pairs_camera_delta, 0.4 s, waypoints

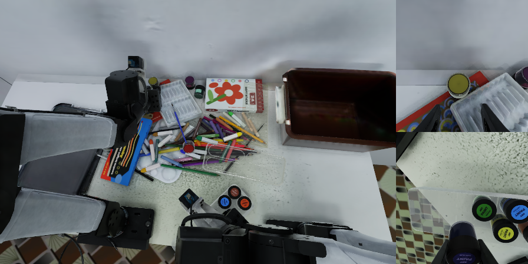R 39 226 421, -18 35 92, 71 -60 37, 34. L -148 -135 601, 10 -55 83, 100 5 -9, 49. Camera 557, -5 -37 -93

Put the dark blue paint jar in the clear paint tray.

R: position x=+0 y=+0 z=+0 grip=-10 | L: position x=-5 y=-16 z=-7 rotation rx=+3.4 ry=-2.0 rz=-1.7 grip=+1
